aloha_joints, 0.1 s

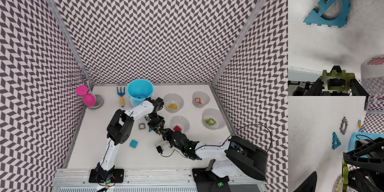R joints 53 82 19 31 11 -85, 233 -42 63, 64 55 -53, 38 37 85, 63. L joints -41 124 99 -68 29 -83, 255 -23 72, -36 -34 -87, 68 -73 1, 47. Camera -103 74 892, 63 1 -78, 0 -100 -1
[-0.710, 2.160, 1.735, -1.183, 0.499, -1.451, 0.51, 0.928, 1.430, 0.330, 0.540, 0.192, -1.492, 0.68]

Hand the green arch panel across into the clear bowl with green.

[-0.708, 2.157, 1.738, -1.187, 0.501, -1.452, 0.34, 0.924, 1.465, 0.362, 0.595, 0.178, -1.496, 0.69]
